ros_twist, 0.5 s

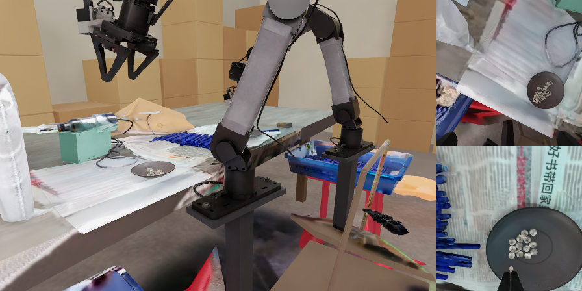R 366 -160 69, 12 12 -99, 26 -96 -8, 1. L 199 391 261, 34 23 -91, 58 -82 1, 92. Camera -369 628 267, 73 -63 -27, -66 -75 -2

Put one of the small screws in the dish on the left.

right_twist: {linear: {x: -0.005, y: 0.024, z: 0.014}, angular: {x: 0.01, y: -0.01, z: 0.03}}
right_gripper: {position: 0.000}
left_twist: {linear: {x: 0.000, y: 0.000, z: 0.000}, angular: {x: 0.00, y: 0.00, z: 0.00}}
left_gripper: {position: 0.092}
